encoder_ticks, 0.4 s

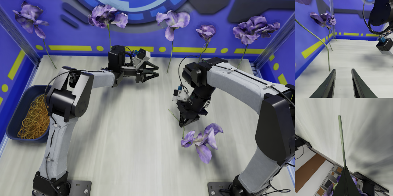R joints 24 108 79 -77 -29 2, 225 -121 90, -43 34 -84, 19 -87 -45, 1. L joints -20 143 93 32 69 12, 477 -28 89, 0 -99 -11, -100 -1 7, 38. Camera -11 5 702, 50 1 -87, 1 -100 0
2319,3277,2947,1167,1718,2075,1,1826,3676,3111,2413,2835,2187,38

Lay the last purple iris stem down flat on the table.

2346,3361,2932,1167,1570,1927,0,1817,3428,2963,2091,2709,2509,38
